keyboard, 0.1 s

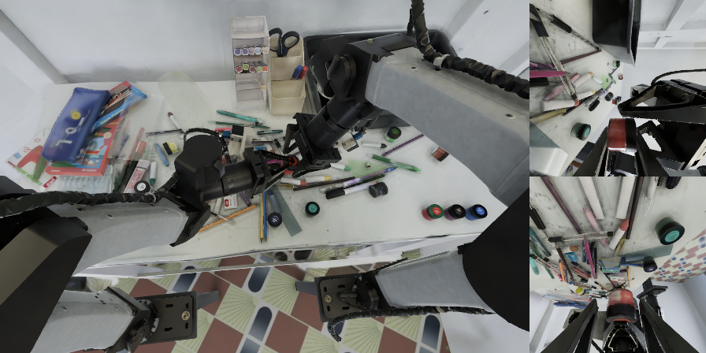R 69 443 226, -43 89 -14, 29 -1 -96, 55. L 56 448 218, 91 22 36, 20 -97 10, 30. Camera 564, 3 92 40, 100 -3 0

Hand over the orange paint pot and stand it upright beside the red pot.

R> w1 L> x7
